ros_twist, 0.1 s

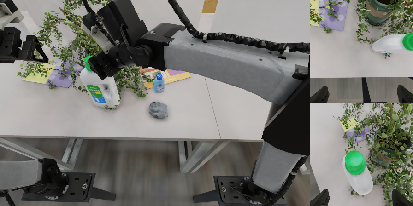R 322 164 269, 48 68 -55, 82 -57 0, 84. L 272 352 311, 44 -2 -90, 1 -100 2, 93. Camera -47 -2 566, 58 1 -82, 2 -100 0

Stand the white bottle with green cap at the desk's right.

right_twist: {linear: {x: 0.000, y: 0.000, z: 0.000}, angular: {x: 0.02, y: 0.02, z: -0.01}}
right_gripper: {position: 0.084}
left_twist: {linear: {x: 0.000, y: 0.000, z: 0.000}, angular: {x: 0.00, y: 0.00, z: 0.00}}
left_gripper: {position: 0.093}
